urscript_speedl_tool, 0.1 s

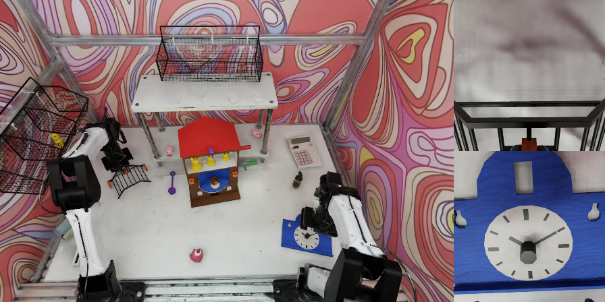R 288 792 298, -1 100 1, 97 1 -26, 60. L -423 808 551, 0 100 -1, 82 0 57, 9. Camera 873, 0 78 63, 100 1 0

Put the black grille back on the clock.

speedl(in_tool([0.000, 0.000, 0.000, 0.00, 0.00, 0.00]), a=5) # right
rq_move(76) # right
speedl(in_tool([-0.201, 0.012, -0.063, -0.21, 0.30, 0.08]), a=5) # left
rq_move(255) # left
